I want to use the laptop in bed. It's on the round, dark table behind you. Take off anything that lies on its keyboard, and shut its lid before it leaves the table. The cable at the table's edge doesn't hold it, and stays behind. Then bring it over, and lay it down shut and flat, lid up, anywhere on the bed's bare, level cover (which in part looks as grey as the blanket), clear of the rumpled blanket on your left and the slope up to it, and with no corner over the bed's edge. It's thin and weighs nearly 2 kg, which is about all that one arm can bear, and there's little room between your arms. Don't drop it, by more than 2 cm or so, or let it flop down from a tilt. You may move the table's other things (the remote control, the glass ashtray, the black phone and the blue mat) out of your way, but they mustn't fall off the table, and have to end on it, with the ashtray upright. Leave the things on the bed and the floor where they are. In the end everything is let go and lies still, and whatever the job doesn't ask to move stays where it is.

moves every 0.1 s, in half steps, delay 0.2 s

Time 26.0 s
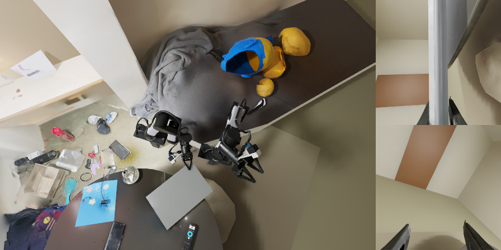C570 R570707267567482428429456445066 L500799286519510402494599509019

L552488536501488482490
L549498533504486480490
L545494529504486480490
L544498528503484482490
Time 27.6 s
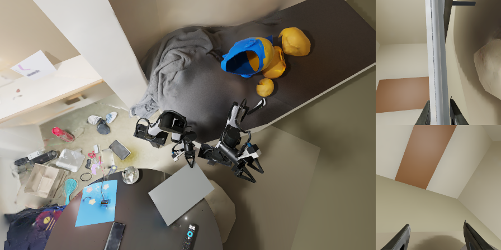C570 R570707267567482428429456445066 L503804289515510402498599510022

L539508521509478483490
L541506522507478483490
L541506522508478481490
L541508522509478483490
L539508521509478483490
L541506522509478483490
L541506522507478483490
L541506522508478481490
L539508521509478483490
L500500500500500500490
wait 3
L506480503498494498490
L509458506495490495490
L516444511493486495490
L523430519491480494490
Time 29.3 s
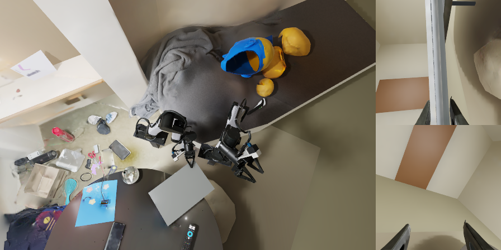C570 R570707267567482428429456445066 L503804289515510402498599510022

L536428525489480494490
L545432533487478492481
L554438539489480492481
L557444543491480494481
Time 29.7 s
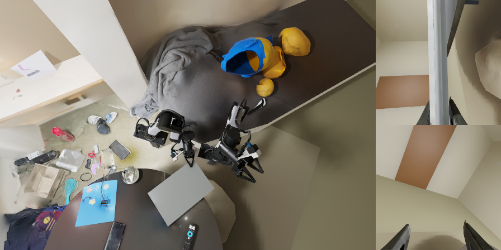C570 R570707267567482428429456445066 L503801290518508402497600508020

L553452540494482491490
L552454536494484489490
L547462529496486487490
L543472522499488486490
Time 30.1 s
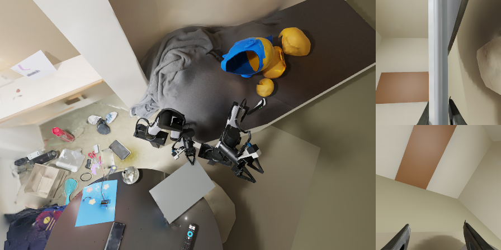C570 R570707267567482428429456445066 L505800293521507402495600507019

L536486517503488484490
L532496514505488483490
L532496514505488483490
L528498511505488483490
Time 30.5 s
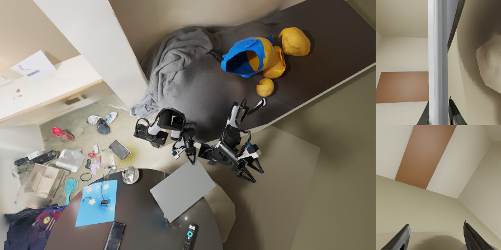C570 R570707267567482428429456445066 L505801294521508403496600508020

L526500511507488483490
L525504509507488483490
L523504508507488483490
L521508506507488483490
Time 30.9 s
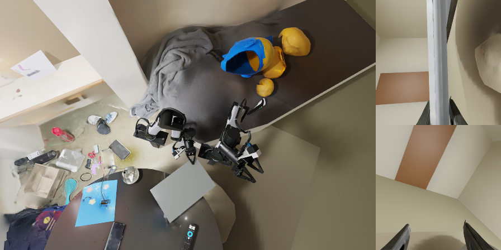C570 R570707267567482428429456445066 L505802294521509403497600509020

L519512506510490481490
L517516505512490482490
L516516503512490482490
L516512503509490483490
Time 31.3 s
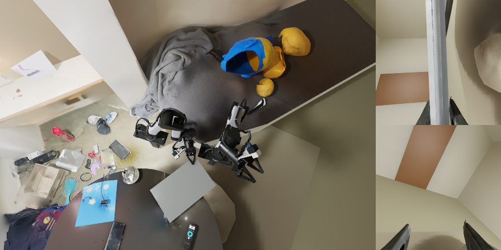C570 R570707267567482428429456445066 L505804294520510403498599510022

L516508503509490483490
L518508503509488483490
L517508505509488483490
L517508505509488483490
L517508505509488483490
L517508505509488483490
L517508505509488483490
L517508505509488483490
L517508505509488483490
L517508505509488483490
L517508505509488483490
L517508505509488483490
L517508505509488483534
L517508505509488483534
L514506503506490489525
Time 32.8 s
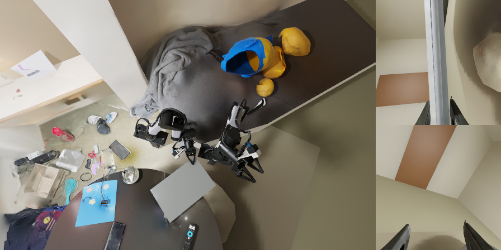C570 R570707267567482428429456445066 L506804294522511403501599512030

L494498497
L487494495494506509500
L483492495494508511500
L483492495494508509500
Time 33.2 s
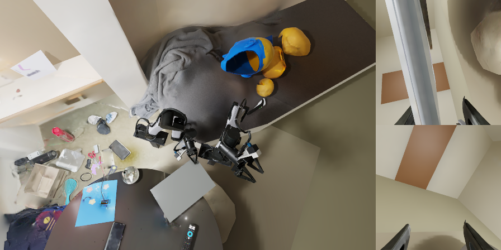C570 R570707267567482428429456445066 L510806295531514406509598518055

L461492479493514513500
L440492460495516517500
L435492453497516516500
L436488451497516514500
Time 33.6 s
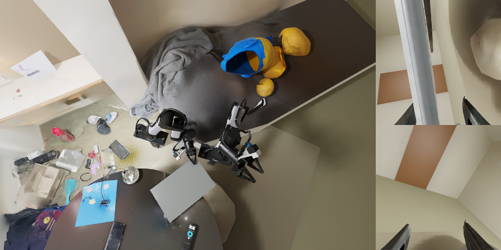C570 R570707267567482428429456445066 L504807293526515404502599516055

L445486455498512512500
L451488458500508512500
L473490473500502508500
L482490478499500506500
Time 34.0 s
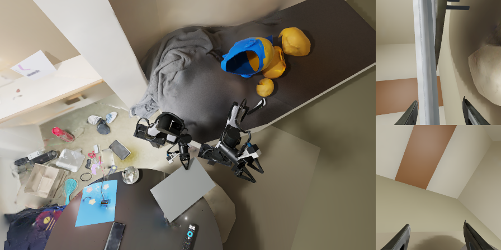C570 R570707267567482428429456445066 L492807285513516402494599515055

L484490479499500504500
L480494478501502506500
L483494483501502506500
L488490486
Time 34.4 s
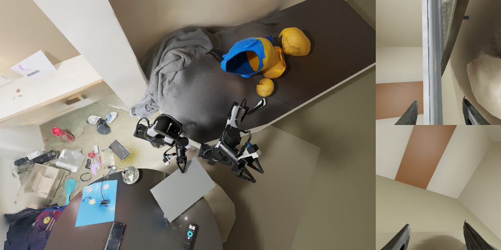C570 R570707267567482428429456445066 L488807281510517402490598516055

L490490486500500502500
L490492486
L492490486498500500500
L492492488
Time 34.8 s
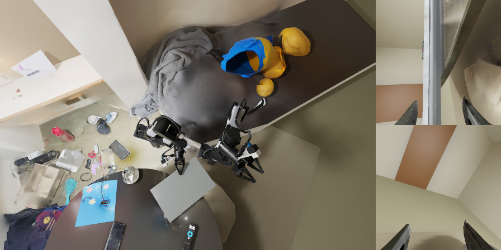C570 R570707267567482428429456445066 L485807279507517402488598516055

L496494491
L499496496
L503498496
L505498497
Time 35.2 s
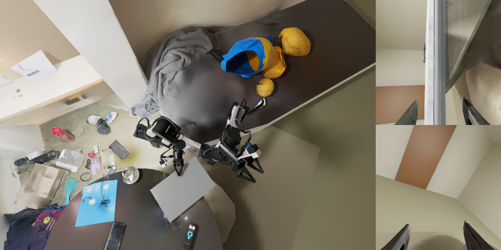C570 R570707267567482428429456445066 L483806277507516402488598516055

L502496498
L502496498
L502498498
L502496498
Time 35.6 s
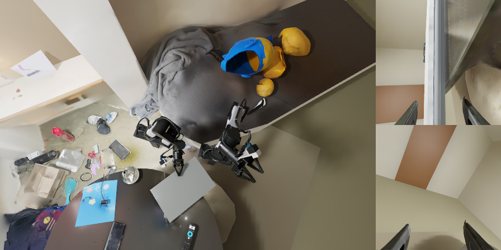C570 R570707267567482428429456445066 L483806277507517402487598516055

L502496498
hold
hold
hold
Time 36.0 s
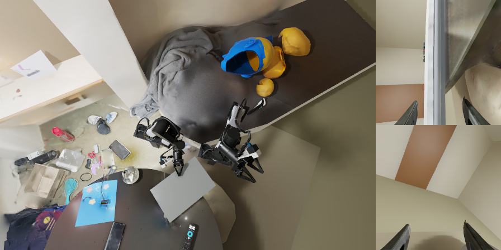C570 R570707267567482428429456445066 L483806277508517402488598516055

R497482493 L500498500500502500460
R494464489 L500498500500502500460
R489450482 L500500500500502500466
R485454471 L500510502503500507477
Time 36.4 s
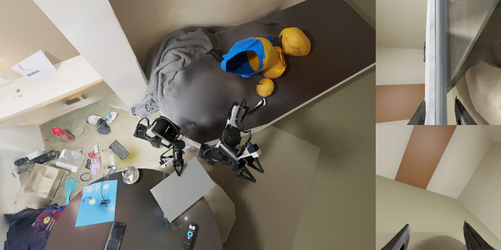C570 R570704268567482428429454446066 L484804277508515401491599514024

R484456468505500497500 L500490498504500509477
R483456470 L503470496504500509477
R483454472 L505452493506500509490
R483452472 L508442489506500511490
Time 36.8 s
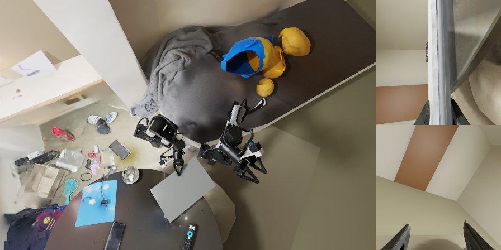C570 R569695265568481429430454446066 L484803277508518402490598517024

R483454470507500497500 L511428486512500514490
R482454468507500497500 L514418480515500517490
R482454468 L521408473519498520490
R481456470 L524406468523498520490
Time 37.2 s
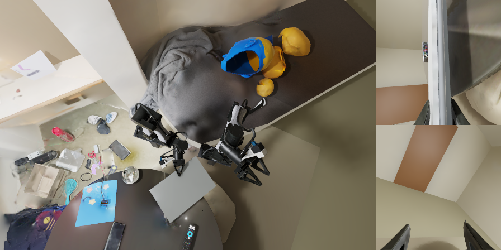C570 R568686263568481429431453445066 L484796276505531405481594529024

R481456470 L531406463524498523490
R481454470 L534410458526498523490
R484472477 L539416452527498521490
R487490481 L542420449527498521490
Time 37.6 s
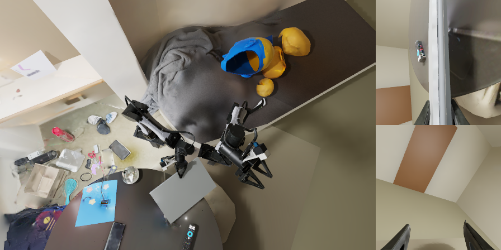C570 R566677260568482429431454445066 L487785273499550413466582547024

R490502486 L545428445528498524490
R490502488 L547434442528498524490
R490504488 L547440444527496519490
R490504486 L542450449525492517479
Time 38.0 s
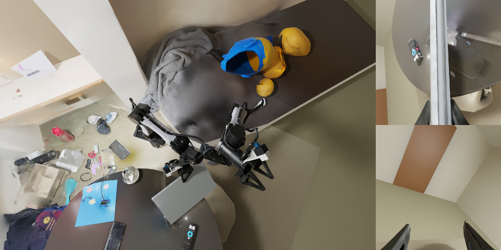C570 R566675259568482429431454445066 L492774266489565425455564563022

R492504488 L534452462523488508480
R494502491 L526450472520484502481
R497500495 L517442487516480493490
L513430498513476484490
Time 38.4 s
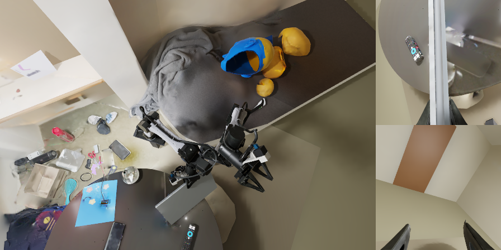C570 R565676257568482429430456444066 L496768259483574435448549570020

L508418510508476477490
L509408516506480471490
L510404520502486466490
L507400526497490463490
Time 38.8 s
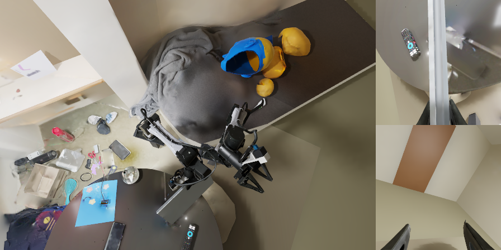C570 R565676257568482429430456444066 L495765259487581442437539568020

L505396525493496462490
L501394525489498463490
L501390525486500465490
L500388522484502465490
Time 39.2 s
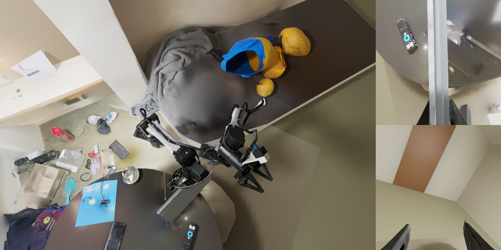C570 R565676257568483429430456444066 L494765261492585448434535567020

L498384520482502466490
L497382518480504466490
L495380515478504465490
L496382509476506465490
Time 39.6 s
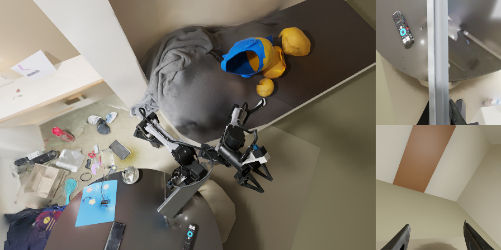C570 R565676257568483429430456444066 L494764264495588452432532566019

L497382506474508465490
L495384503474510467490
L498384502472512466490
L496384501472512466490
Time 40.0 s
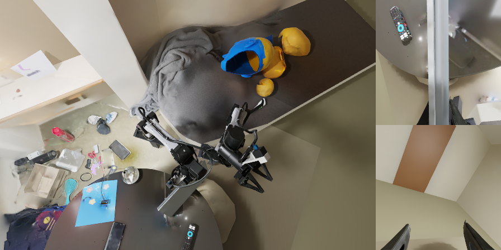C570 R565676257568483429430456444066 L494764265496588454431531565019

L496384501472512466490
L496386499474510467490
L497394493471510470490
L499402486470506478490
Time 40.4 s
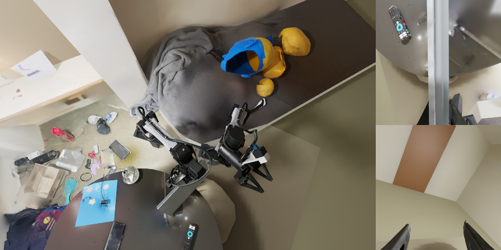C570 R565676257568482428430456444066 L493762268499590456434532568019

L493416480470504488490
L486432475470504496490
L484456477477506504490
L483480481484504509490
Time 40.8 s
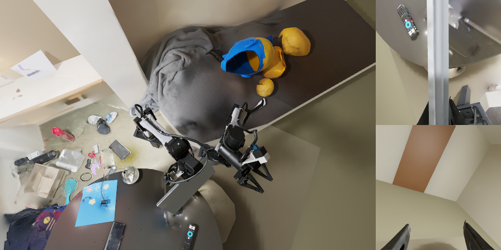C570 R565676257568482428430456444066 L495752268509586451440545567019

L486498485492502511490
L492506490497500507490
L499508496
L500508498
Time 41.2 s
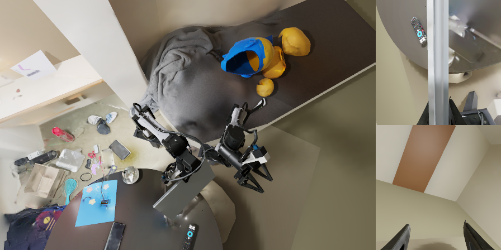C570 R565676257568482428430456445066 L493749266507583445441548565019

L500508498
L500510498
L500510500
L498510500
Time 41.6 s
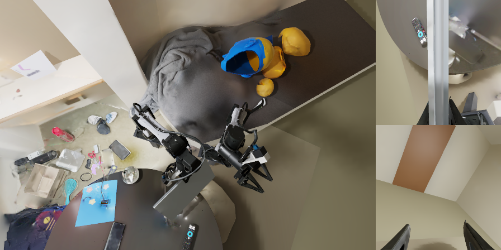C570 R565676257568482428430456445066 L493749266507583444440548564019

L498510500
L498510502
L498510502
L498510502
L498508500
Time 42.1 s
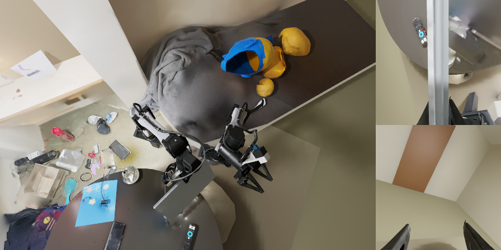C570 R565676257568482428430456445066 L493749266507583444440548564019

hold
hold
hold
L477494512
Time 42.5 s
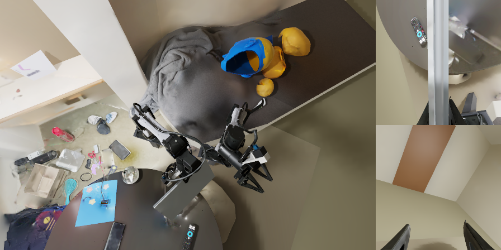C570 R565676257568482428430456445066 L493750266506583445440547564019

L456486526
L433480542
L421468552
L437466543
L445474547496498497490
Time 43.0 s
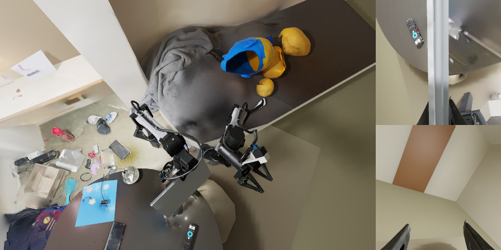C570 R565676257568482428430456445066 L486749271505584446439546565019

L452488552498496498490
L458502553502494500490
L464510562504488501490
L471516570504484501490
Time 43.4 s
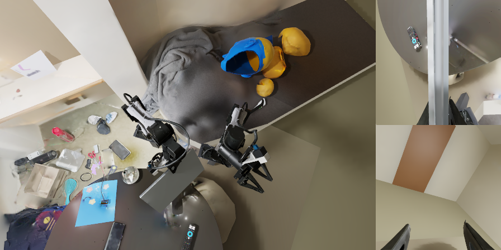C570 R565676257568482428430456445066 L475744279507581442440550563019

L476518573504480499490
L493524580506474499490
L509530583508468500490
L522534577510468500490
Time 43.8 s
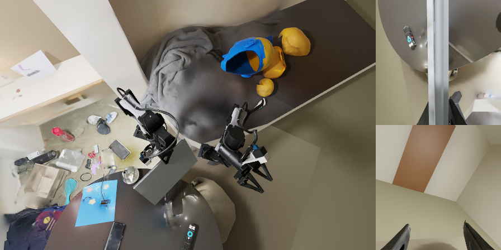C570 R565676257568482428430456445066 L467745291511580441436551558019

L533536575514464501490
L541536577514460501490
L540532560514468501490
L543524565517466497490
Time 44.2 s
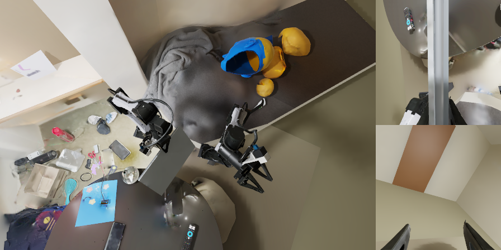C570 R565676257568482428430456445066 L468747305523580444427552544019

L546520572517464495490
L539518552515474497490
L542514561519470495490
L542510567519466495490
